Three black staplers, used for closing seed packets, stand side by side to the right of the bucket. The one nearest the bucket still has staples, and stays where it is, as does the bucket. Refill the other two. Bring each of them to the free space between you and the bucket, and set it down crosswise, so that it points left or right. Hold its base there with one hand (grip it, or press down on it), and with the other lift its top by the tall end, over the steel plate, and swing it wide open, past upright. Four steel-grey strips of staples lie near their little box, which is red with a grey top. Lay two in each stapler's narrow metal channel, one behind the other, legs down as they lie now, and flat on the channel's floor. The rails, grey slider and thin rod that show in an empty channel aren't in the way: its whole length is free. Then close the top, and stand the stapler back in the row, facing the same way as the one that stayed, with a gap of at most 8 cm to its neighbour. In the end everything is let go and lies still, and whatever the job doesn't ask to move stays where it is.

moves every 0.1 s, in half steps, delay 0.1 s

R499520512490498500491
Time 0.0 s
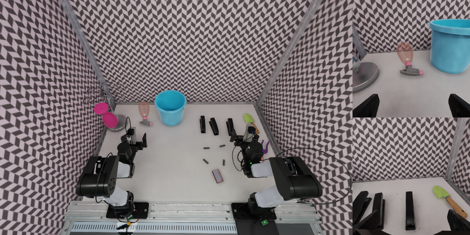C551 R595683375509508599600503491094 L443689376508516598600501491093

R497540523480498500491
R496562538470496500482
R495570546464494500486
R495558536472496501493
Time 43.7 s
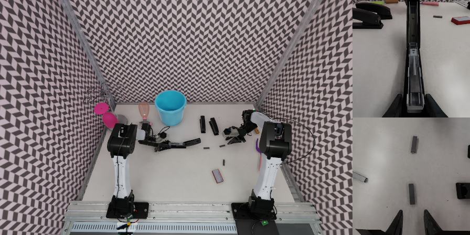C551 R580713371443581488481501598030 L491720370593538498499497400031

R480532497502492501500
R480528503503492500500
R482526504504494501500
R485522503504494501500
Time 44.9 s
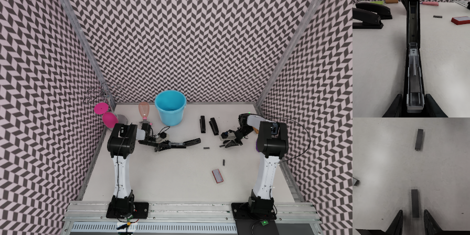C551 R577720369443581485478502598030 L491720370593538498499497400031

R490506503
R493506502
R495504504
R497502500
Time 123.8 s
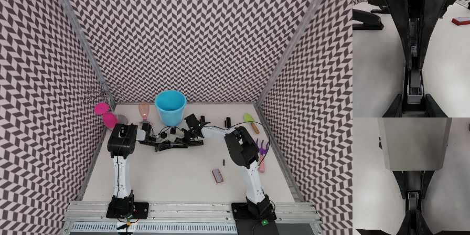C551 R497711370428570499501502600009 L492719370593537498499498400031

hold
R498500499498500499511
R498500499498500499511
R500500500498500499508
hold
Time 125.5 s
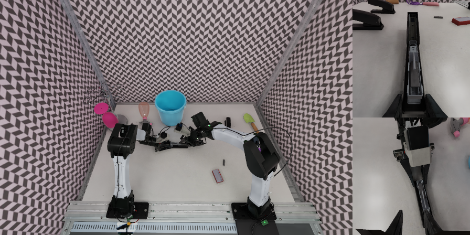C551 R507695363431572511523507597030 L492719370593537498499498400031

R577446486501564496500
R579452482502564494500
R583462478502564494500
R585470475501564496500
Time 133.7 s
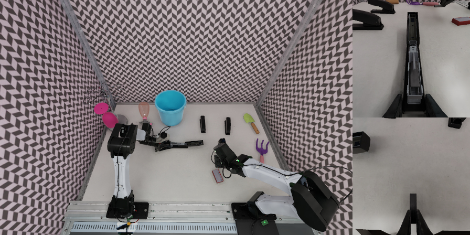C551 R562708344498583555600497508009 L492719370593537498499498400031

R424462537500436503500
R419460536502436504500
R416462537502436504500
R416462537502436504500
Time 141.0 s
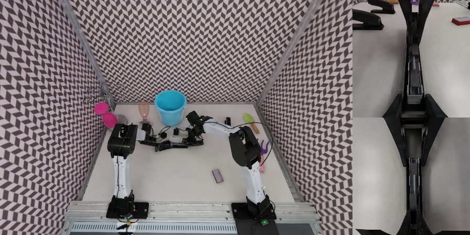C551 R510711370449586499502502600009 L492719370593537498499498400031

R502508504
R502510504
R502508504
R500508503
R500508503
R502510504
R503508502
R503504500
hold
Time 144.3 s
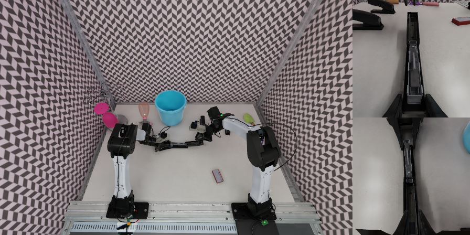C551 R531702371434575500507507600013 L492719370593537498499498400031

R536462490512488537500
R531462489513490533500
R523462490514492528500
R516464489512492524500
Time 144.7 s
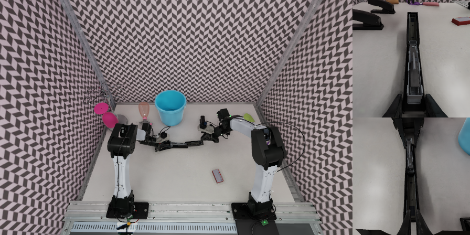C551 R539703371425566499504506600008 L492719370593537498499498400031

R511466489510494520500
R511466489508494519500
R513472487507496518500
R514474485505496516500
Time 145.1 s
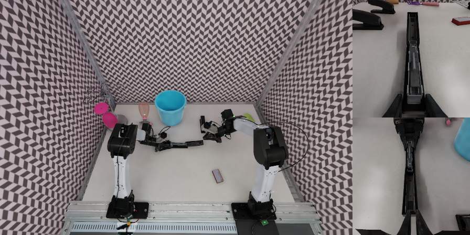C551 R541701372421561500503504600008 L492719370593537498499498400031

R514476485505496516500
R509476485503496515500
R503478482503496512500
R499482482500496510500
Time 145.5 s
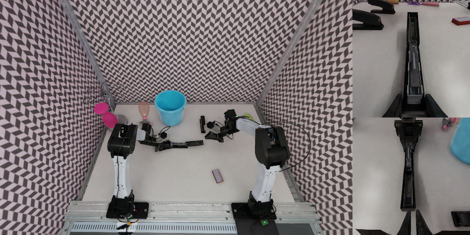C551 R544700372419558501502501600008 L492719370593537498499498400031

R496482482498498509500
R498482483498498509500
R498482483500498507500
R498484486501498506500
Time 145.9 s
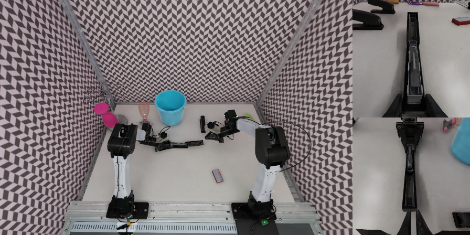C551 R544700371418557500501502600008 L492719370593537498499498400031

R499484492
R500486497
R500492500
hold
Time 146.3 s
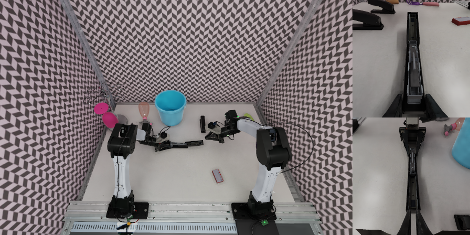C551 R543698370416555500500501600008 L492719370593537498499498400031

hold
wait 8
R507528500500500503500
R512552501499500504500
R519578502500500510500
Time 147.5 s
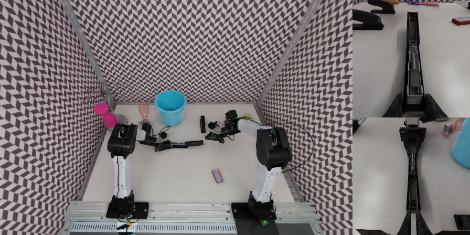C551 R544699370416555500501501600008 L492719370593537498499498400031

R518594506500500513500
R502590504500498513500
R487574507503498512500
R467546510507498510500
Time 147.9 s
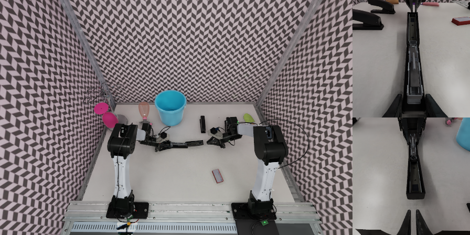C551 R547712369414552500502504600008 L492719370593537498499498400031

R453532509507498510500
R450500507502498504500
R455476506498500499500
R460448507497502488500
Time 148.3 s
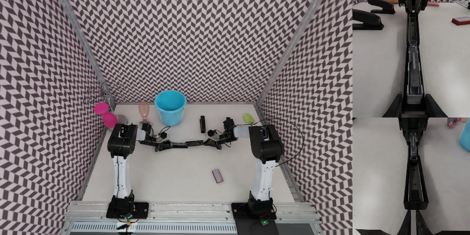C551 R542715369413549500500501600008 L492719370593537498499498400031

R457420510501502478500
R433402512503502480500
R416402508503502482500
R409434503498504486500
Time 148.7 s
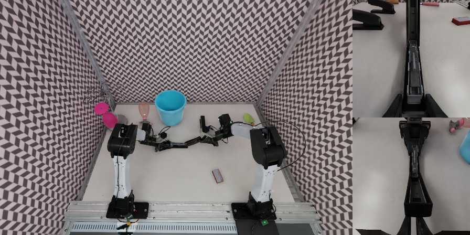C551 R534704369417555499499500600008 L492719370593537498499498400031

R412458506494506488500
R423474509496508489500
R422484516497510490500
R415496518499510492500
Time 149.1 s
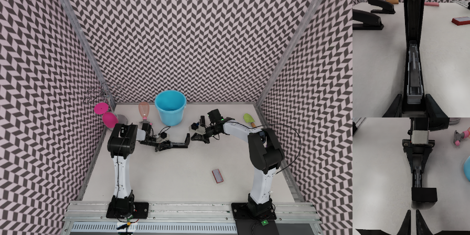C551 R521696367419559497497502600008 L492719370593537498499498400031

R416502521500508493500
R413526524502508491500
R419542526502508491500
R427548527503510492500
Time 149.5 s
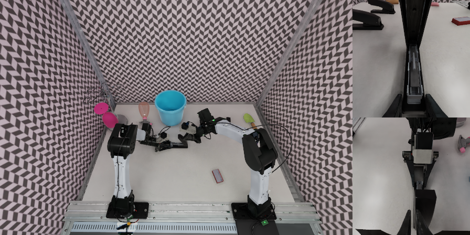C551 R508695367421562496497503600008 L492719370593537498499498400031

R449538527504510495500
R458532528505508496500
R464528530507508498500
R462532529508506499500
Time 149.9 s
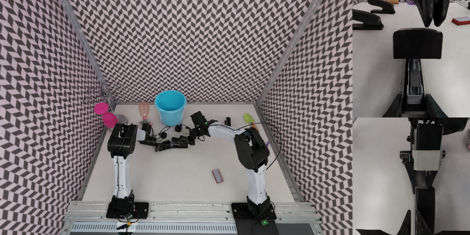C551 R502701367423564496499505600008 L492719370593537498499498400031

R463532522507506498500
R470524522507506498500
R475520523506506499500
R476518525507504500500
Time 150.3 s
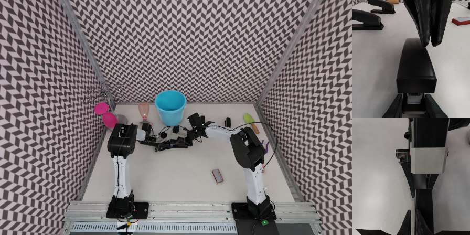C551 R499705367424565496499505600008 L492719370593537498499498400031

R475522523507504500500
R473526522507504500500
R471526521506504499500
R474522521506504499500
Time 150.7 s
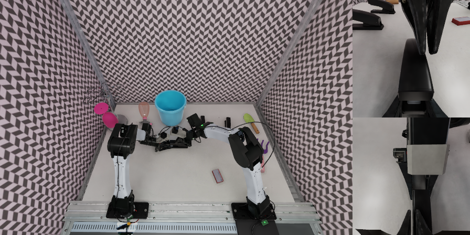C551 R498707367424565497499504600008 L492719370593537498499498400031

R477516520507504500500
R482516517506504499500
R483516515506504499500
R483516515504504498500
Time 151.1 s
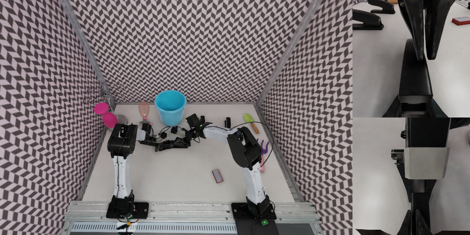C551 R497707368424564497500504600008 L492719370593537498499498400031

R485518516504504498500
R487516513
R495518506
R502518501
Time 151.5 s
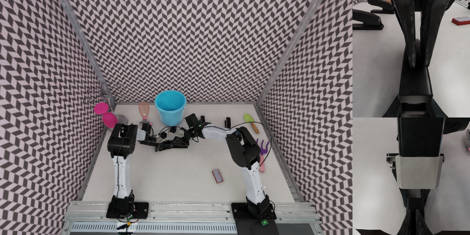C551 R494707370423563500500501600008 L492719370593537498499498400031

R504516498
R504516498
R505516496
R505516496
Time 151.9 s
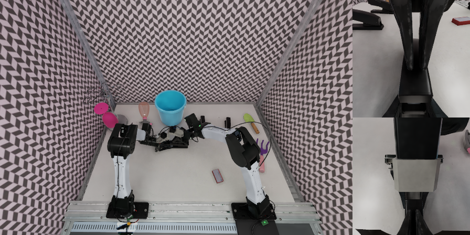C551 R494707370423563500501501600008 L492719370593537498499498400031

R505516496
R506516495
R505516496
R505514496
R506516495
R511500499499500502540
R516486502498500509540
R530484498495498516528
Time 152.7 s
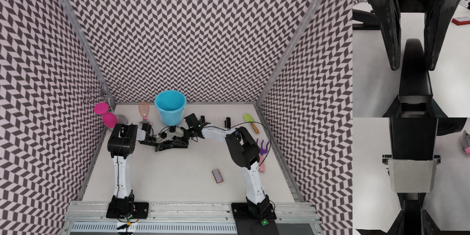C551 R494708371423564501502500600037 L492719370593537498499498400031

R536466500499498527508
R541456506502498540500
R537448508509496547500
R517450511513494548500
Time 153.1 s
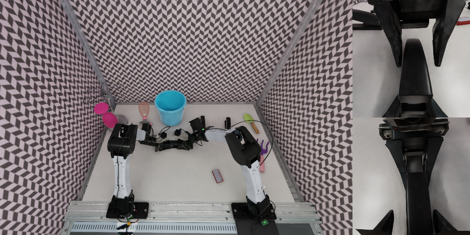C551 R502717369422563499505508600054 L492719370593537498499498400031

R499450512517492546500
R486454515518490542500
R487464510516490535500
R488472506512490527500
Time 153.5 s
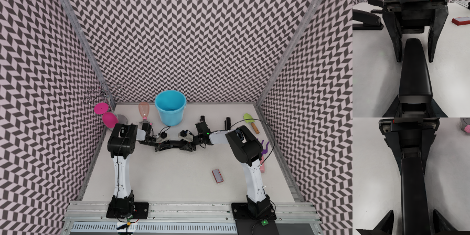C551 R505719370415553501505506600054 L492719370593537498499498400031

R488470503510490523500
R492476501507492518500
R493480500505494514500
R496486499503494512500
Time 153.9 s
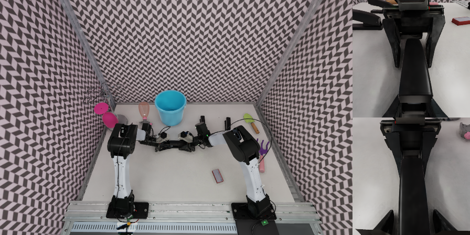C551 R503720370412547502503502600054 L492719370593537498499498400031

R497492498500496510492
R500496497498496509492
R501498498498498506495
R502498497
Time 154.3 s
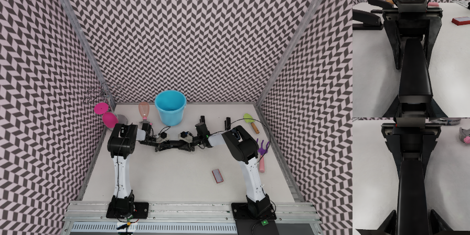C551 R502720371410544501502501600047 L492719370593537498499498400031

R504498498
R505498496
R505498496
R505498496
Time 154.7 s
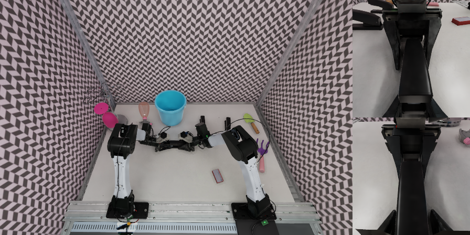C551 R502720371410543501502501600047 L492719370593537498499498400031

R505498496
R505498496
R505498496
R504498495
R502498494
R502498494
R502500494
R502500494
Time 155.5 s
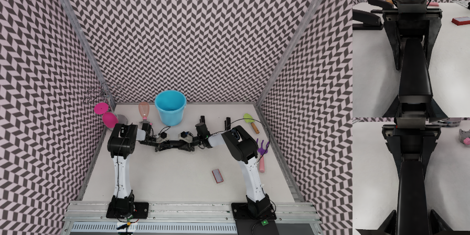C551 R502720371410543501501501600047 L492719370593537498499498400031

R501498496
hold
hold
R501500498500500500493 L499498502500500500521
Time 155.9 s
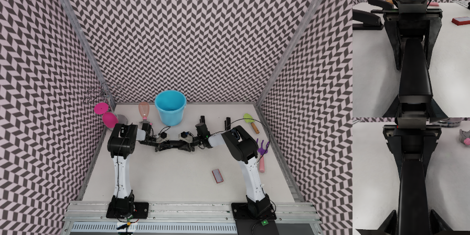C551 R502720371409542501501501600047 L492719370593537498499498400031

R501500498500500500493 L499500502500500500521
R500500500500500500476 L500498503500500497516
R502500501501500498479 L499498504
R500500503501500498488 L499498504
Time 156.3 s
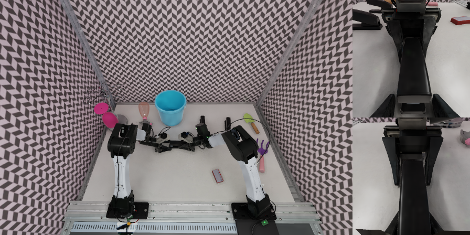C551 R502720370409542500500501600031 L492720370593537498498498400051

R500500503501502498490 L499498504
R500500503501502498489 L499498504
R500500503501502498490 L499498504
R506472502 L480490503
R510444503 L462484501
R520418503 L442472501
R523394510506502505490 L423462499
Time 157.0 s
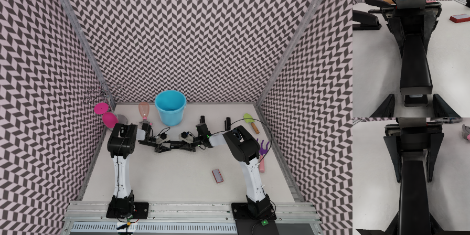C551 R504720368411546499502506600031 L490720369592538497497500400051

R514398518514500511490 L437462500
R521400526522514514490 L452458496498500493500
R529408528525528517490 L466454494500502490500
R545416530525540517490 L479454501501500488500
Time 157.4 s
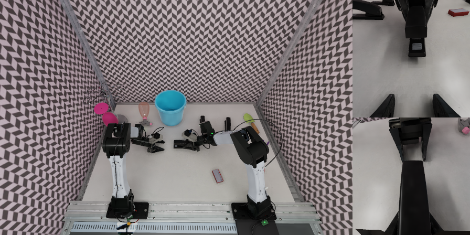C551 R511715366414551501509512599031 L480720368590543497499497400051

R551406549531548519490 L490454507503498487500
R548398565537552521490 L497454513504498485500
R548392569540552520490 L501454516505496484500
R548394569543552520490 L501454518505496484500
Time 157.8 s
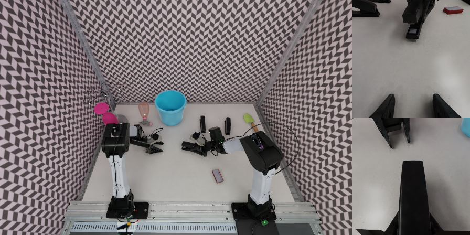C551 R524716362420556520533514593031 L478720367590544495497495400051

R553394569541554519490 L503454520505496484500
R558396569542554517490 L503456520505496484500
R560396569542554517490 L505458519508496483500
R562396570545554517490 L506464512505496484500
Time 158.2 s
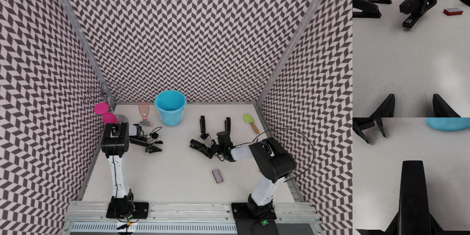C551 R537715363431559542557510581031 L477718368590543495497495400051

R566398568543556516490 L507470508505498486500
R568398570543556516490 L505476506504498491500
R569396571545556514490 L504482505505500494500
R568394572546556515490 L502486504
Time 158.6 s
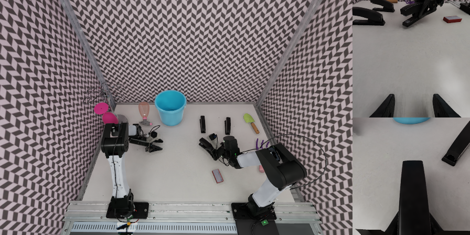C551 R550716363448561560578506562031 L478716368592538497498496400051

R568394570547556514490 L502492504
R560396579546556512490 L500496503
R554396587546556512490
R540398612547550514490
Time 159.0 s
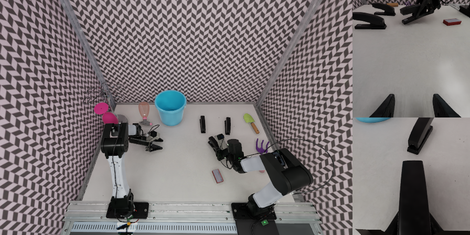C551 R562716365468562572592501540031 L478714369593537497498497400051

R521398604546536515490
R512402623546530515490
R500396608546520515490
R496396598546514515490
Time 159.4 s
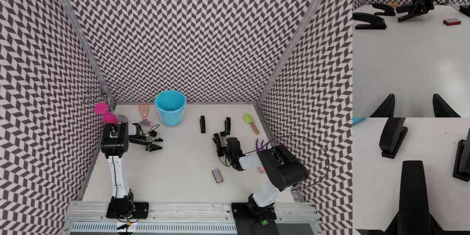C551 R568717371484562577597497523031 L478714369593537497498497400051

R490400608546516515490
R489408630545520514490
R486406623545518514490
R485402615545516514490
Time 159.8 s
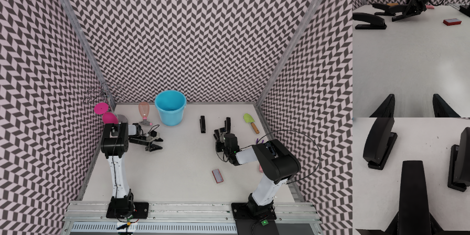C551 R569717379490560579599496515031 L478714369593537497498498400051

R488408614542518514490
R488418634540522513490
R486418617539518512490
R488416604539518512490
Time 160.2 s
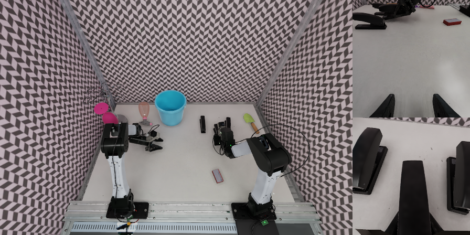C551 R570717390497558581600495507031 L478714369593537497498498400051

R490426595537518511490
R486440607536520512490
R482438592536514512490
R482444577536510512490
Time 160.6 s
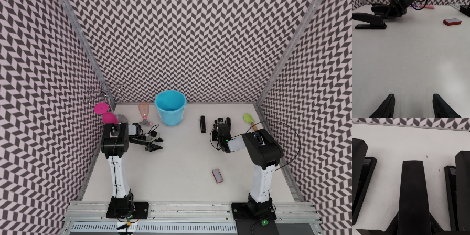C551 R570718399505557582600494498031 L478714369593537497498498400051

R483458558533506513490
R483456555533504513490
R483466548530502510490
R483474542527500511490
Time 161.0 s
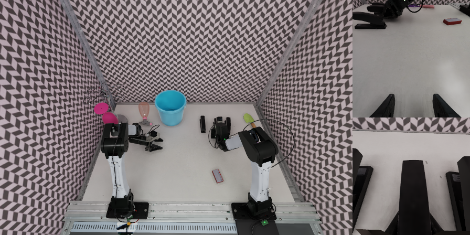C551 R570719403507553584600495495031 L478714369593537497498498400051

R482480539525500509490
R483478535521498509490
R484482531520498507490
R485486529517498508490
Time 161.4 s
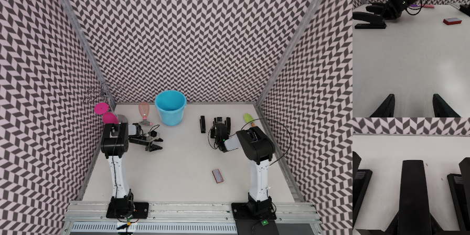C551 R570720404507550586600496494031 L478714369593537497498498400051

R484492528517498508490
R485498526515498507490
R485502523512498507490
R486502522511496506490
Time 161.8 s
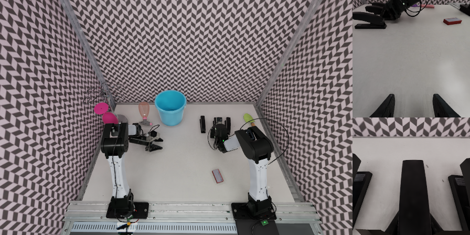C551 R570720405507547588600497493031 L478714369593537497498498400051

R487500517509496504490
R485500516506496505490
R486500515506496505490
R486500515506496505490
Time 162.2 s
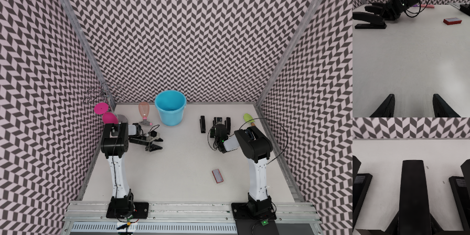C551 R570720406507546589600498493031 L478714369593537497498498400051

R486502515506496505490
R487500513505496504490
R491500508
R491500505
